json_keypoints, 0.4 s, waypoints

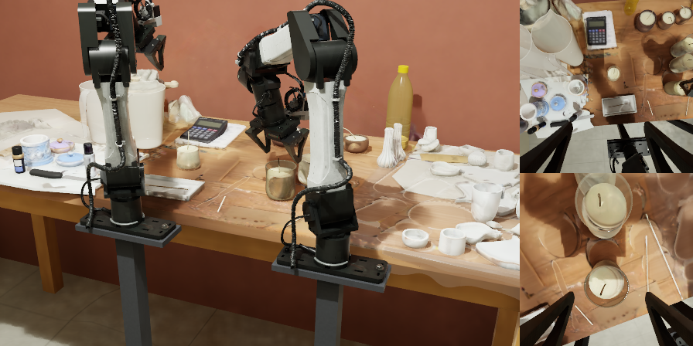R 275 -27 113, 28 -14 -95, -41 -91 2, 93. L 244 309 300, 48 -5 -87, -8 -100 1, 94. Camera -957 -442 602, 86 33 -38, 36 -93 0
{"right": {"points": [241.7, -9.8, 226.9, 298.0, 25.2, 111.9, 251.6, -78.3, 113.7]}, "left": {"points": [186.3, 314.8, 404.6, 239.7, 252.4, 300.2, 249.1, 366.0, 299.4]}}

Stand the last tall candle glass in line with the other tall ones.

{"right": {"points": [245.9, -8.2, 193.8, 302.7, 28.2, 79.4, 256.1, -75.8, 79.9]}, "left": {"points": [186.3, 314.6, 404.9, 239.7, 252.2, 300.4, 249.1, 365.8, 299.6]}}
